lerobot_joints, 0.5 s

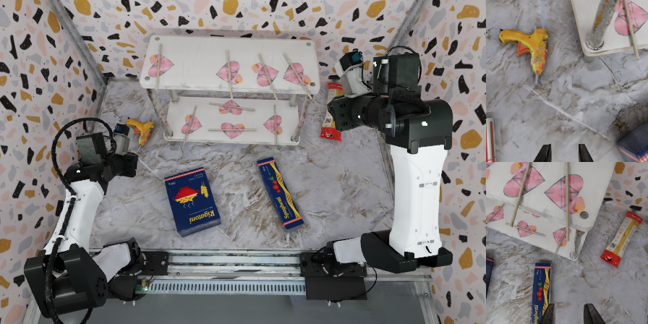R joints 9 82 122 -86 -8 -8, 292 -235 424, 67 24 -71, 33 -94 0, 24. L joints 12 63 42 -30 15 18, 301 325 150, 65 -12 -75, -19 -98 0, 23. Camera -125 -13 946, 46 -1 -89, 0 -100 1
{"right_j1.pos": 8.5, "right_j2.pos": 82.3, "right_j3.pos": 122.2, "right_j4.pos": -85.9, "right_j5.pos": -7.9, "right_j6.pos": -7.8, "right_grip.pos": 25, "left_j1.pos": 12.5, "left_j2.pos": 62.6, "left_j3.pos": 41.6, "left_j4.pos": -29.6, "left_j5.pos": 14.6, "left_j6.pos": 18.0, "left_grip.pos": 24}

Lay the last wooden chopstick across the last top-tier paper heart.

{"right_j1.pos": 8.5, "right_j2.pos": 83.1, "right_j3.pos": 123.2, "right_j4.pos": -87.0, "right_j5.pos": -8.0, "right_j6.pos": -8.4, "right_grip.pos": 26, "left_j1.pos": 12.5, "left_j2.pos": 62.6, "left_j3.pos": 41.6, "left_j4.pos": -29.6, "left_j5.pos": 14.6, "left_j6.pos": 18.0, "left_grip.pos": 25}
